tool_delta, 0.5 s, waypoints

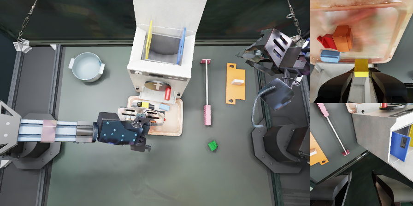R 228 423 213, -41 83 38, -80 -53 28, 35. L -45 645 136, 6 86 51, -99 0 12, 23. Camera 703, -1 98 22, 100 1 0

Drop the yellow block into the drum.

R500501503500500500501 L417476327526484507477
